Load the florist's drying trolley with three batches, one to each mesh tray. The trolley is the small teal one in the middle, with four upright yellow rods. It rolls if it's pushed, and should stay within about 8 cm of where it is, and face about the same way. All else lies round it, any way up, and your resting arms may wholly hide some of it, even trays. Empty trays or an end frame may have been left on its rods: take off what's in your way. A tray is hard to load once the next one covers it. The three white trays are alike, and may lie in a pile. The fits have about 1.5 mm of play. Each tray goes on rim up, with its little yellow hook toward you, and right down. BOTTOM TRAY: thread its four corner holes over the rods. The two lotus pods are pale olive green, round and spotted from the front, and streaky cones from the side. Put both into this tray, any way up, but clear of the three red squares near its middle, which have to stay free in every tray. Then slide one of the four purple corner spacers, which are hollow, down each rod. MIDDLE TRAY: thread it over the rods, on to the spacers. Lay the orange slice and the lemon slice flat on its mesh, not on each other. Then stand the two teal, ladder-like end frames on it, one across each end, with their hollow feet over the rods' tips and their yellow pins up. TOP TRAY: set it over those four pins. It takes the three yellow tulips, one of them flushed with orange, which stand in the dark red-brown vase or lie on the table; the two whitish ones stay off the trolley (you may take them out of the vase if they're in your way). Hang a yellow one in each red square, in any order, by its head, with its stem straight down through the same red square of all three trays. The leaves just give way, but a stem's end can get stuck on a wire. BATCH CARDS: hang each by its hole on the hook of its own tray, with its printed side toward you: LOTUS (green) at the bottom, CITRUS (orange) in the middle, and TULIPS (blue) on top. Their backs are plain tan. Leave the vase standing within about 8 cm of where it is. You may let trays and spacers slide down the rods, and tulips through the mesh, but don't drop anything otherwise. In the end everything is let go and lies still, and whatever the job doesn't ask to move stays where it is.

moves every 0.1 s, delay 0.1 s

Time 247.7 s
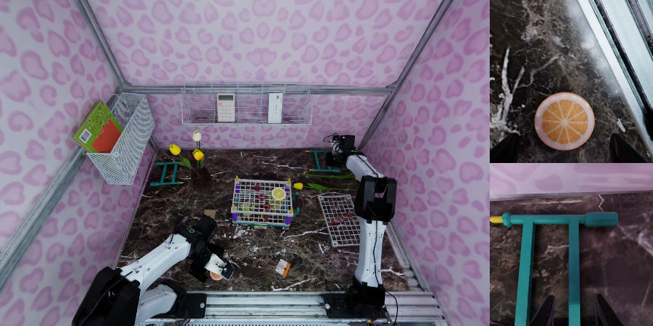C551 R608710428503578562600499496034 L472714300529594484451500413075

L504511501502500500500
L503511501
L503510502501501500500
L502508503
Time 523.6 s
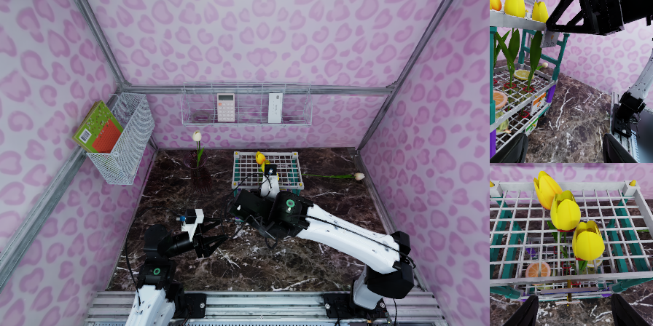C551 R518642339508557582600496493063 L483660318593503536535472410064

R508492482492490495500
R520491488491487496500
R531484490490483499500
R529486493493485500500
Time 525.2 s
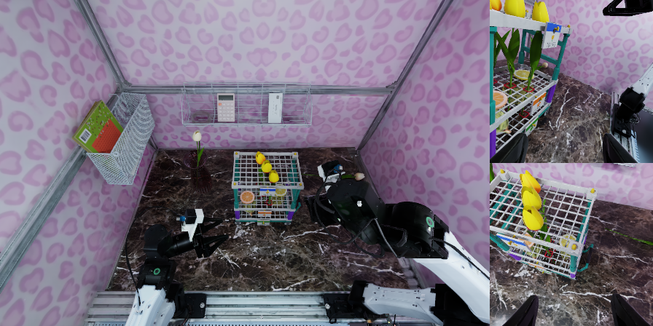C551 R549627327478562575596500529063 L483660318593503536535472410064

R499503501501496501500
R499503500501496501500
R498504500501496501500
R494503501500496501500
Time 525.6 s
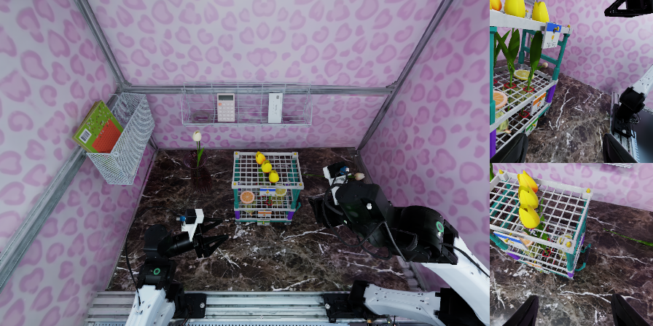C551 R552627326477561576596500529063 L483660318593503536535472410064

R492504503500496501500
R490504503500497500500
R490504503500497500500
R490504503500497500500
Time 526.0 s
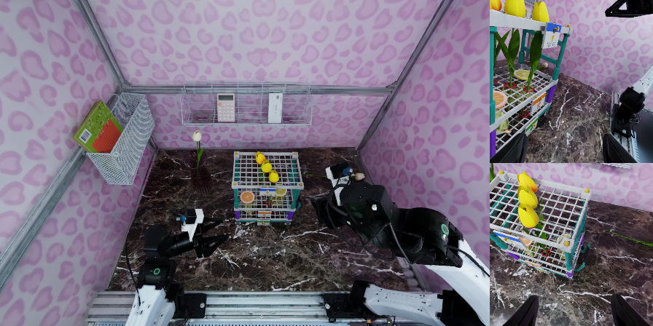C551 R553627326476560576596500530063 L483660318593503536535472410064

R491504503
R491504503
R493503502
R495501501
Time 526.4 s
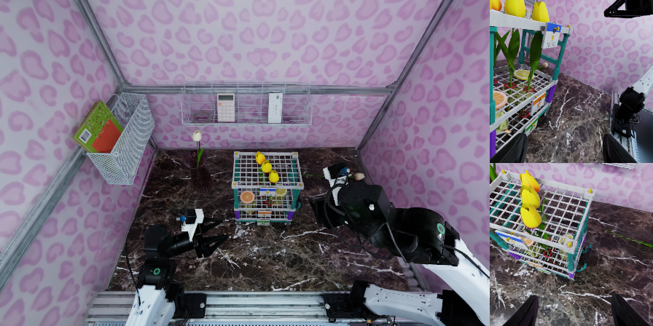C551 R551628326475560576595500531063 L483660318593503536535472410064

R497500500
R499500500
hold
hold
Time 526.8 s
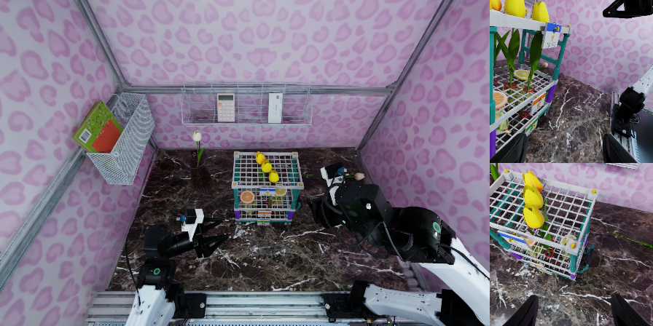C551 R550628327474560576595500532063 L483660318593503536535472410064

hold
hold
hold
hold
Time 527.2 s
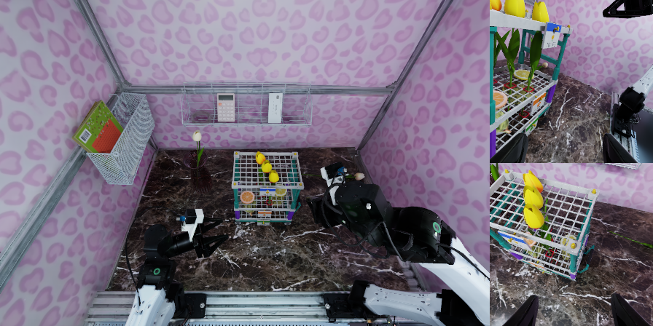C551 R550628327474560576595501532063 L483660318593503536535472410064

hold
hold
hold
hold
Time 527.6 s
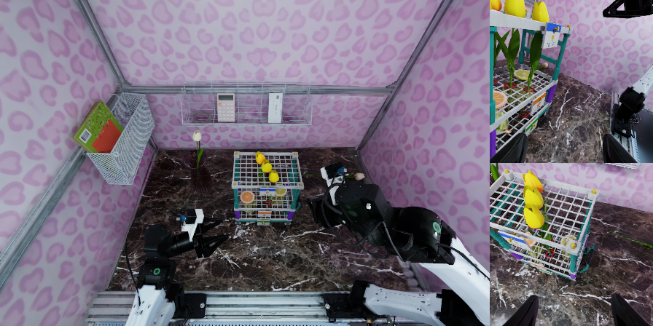C551 R550628327474560576595501532063 L483660318593503536535472410064

hold
hold
hold
hold
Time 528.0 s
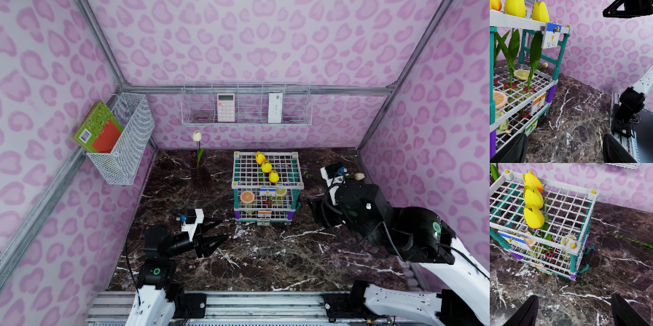C551 R550628327474560576595501532063 L483660318593503536535472410064

done
